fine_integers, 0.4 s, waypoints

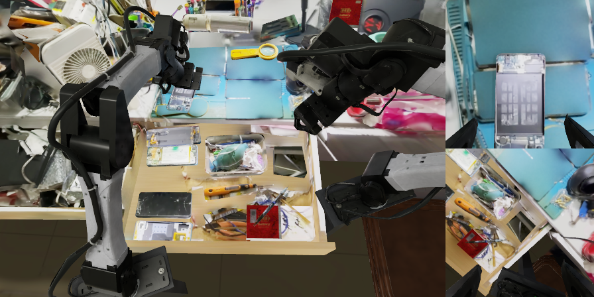R 174 -199 182, 33 14 -93, 41 -91 1, 85. L 480 34 49, 38 -22 -90, -51 -86 0, 92. Camera -110 69 714, 45 -10 -89, -32 -94 -6
17372,-19895,18220,-29575,-6454,-5532,8506,48017,3373,4879,28451,-7822,6653,9180

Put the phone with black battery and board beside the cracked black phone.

18169,-19620,19817,-29286,-6368,-6198,8450,48403,3543,4404,28471,-7872,6524,9180
